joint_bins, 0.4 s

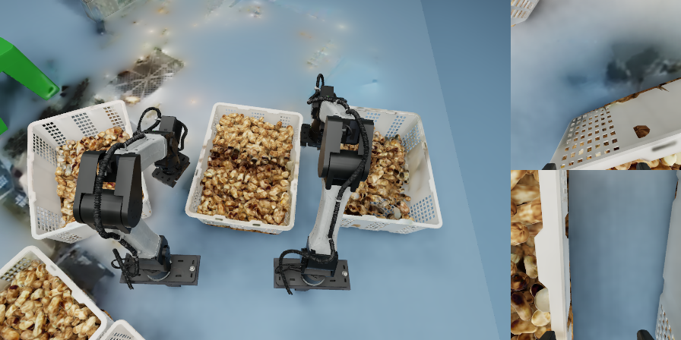R joints -4 121 85 -47 -2 1, 423 -235 216, 14 3 -99, -9 -100 -4, 48. L joints -3 92 49 -40 -5 -66, 283 211 223, 14 8 -99, 89 -45 9, 47. Camera -162 -36 1075, 49 -1 -87, 3 -100 2

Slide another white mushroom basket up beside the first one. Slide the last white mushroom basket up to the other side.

110 101 84 147 139 107 131 171 202 215 135 124 233 131
